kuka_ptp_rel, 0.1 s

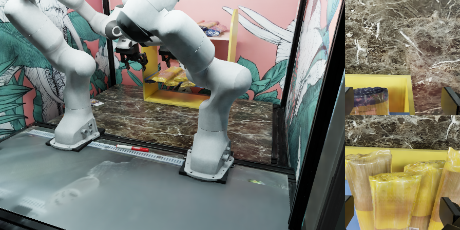R joints -29 -49 72 -148 47 142 144, 397 -29 261, 45 -3 -89, 2 100 -2, 85. L joints -22 -38 3 -168 12 145 106, 352 189 239, 28 0 -96, 1 100 0, 85. Camera -897 -459 598, 86 30 -41, 33 -94 0

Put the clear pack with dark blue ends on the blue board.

R: PTP_REL {A1 0.24, A2 -0.04, A3 -0.19, A4 -0.04, A5 -0.02, A6 -0.18, A7 0.00}
